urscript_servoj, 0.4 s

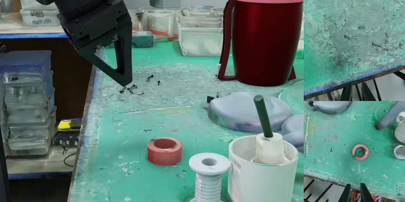R joints 6 97 73 -41 -5 -10, 398 -250 121, 40 14 -91, 30 -95 -2, 16. L joints -32 100 73 -40 -5 -17, 353 115 98, 36 -10 -93, -24 -97 1, 16. Camera 420 -713 256, 3 94 -35, 100 -4 -1
servoj([0.0998, 1.6947, 1.2744, -0.7125, -0.0872, -0.1809]) # right
rq_move(211) # right
servoj([-0.5618, 1.7534, 1.2725, -0.7027, -0.0942, -0.3001]) # left
rq_move(210) # left

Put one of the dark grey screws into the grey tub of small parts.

servoj([0.1166, 1.7479, 1.2749, -0.6698, -0.0852, -0.2035]) # right
rq_move(210) # right
servoj([-0.5856, 1.8145, 1.3196, -0.6655, -0.1228, -0.3221]) # left
